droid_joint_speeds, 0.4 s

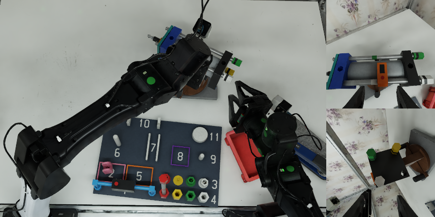R joints 12 51 22 13 -10 105, 313 -212 197, 90 36 -26, -34 19 -92, 45. L joints -51 117 113 -39 -16 -14, 385 -102 240, 66 -37 -65, -50 -87 -1, 44. Camera -23 -23 990, 34 0 -94, 1 -100 1

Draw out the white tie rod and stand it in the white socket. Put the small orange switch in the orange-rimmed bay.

[0.00, 0.00, 0.00, 0.00, 0.00, 0.00, 0.49, 0.00, 0.01, 0.04, -0.04, 0.00, -0.01, 0.51]
